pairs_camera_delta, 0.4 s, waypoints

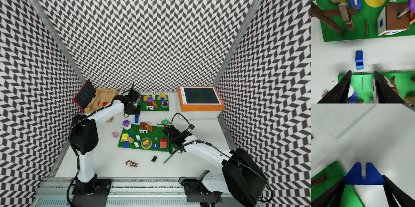R 183 227 748, 38 13 92, 74 56 -38, 76. L -145 68 853, 10 32 94, 99 5 -12, 48. Camera 795, -1 -64 -77

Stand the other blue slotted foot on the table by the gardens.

R: position x=-88 y=-11 z=-49 rotation rx=+9.6 ry=-20.3 rz=-22.4 grip=-11 | L: position x=+17 y=+40 z=-114 rotation rx=-18.0 ry=+26.6 rz=+3.1 grip=+1
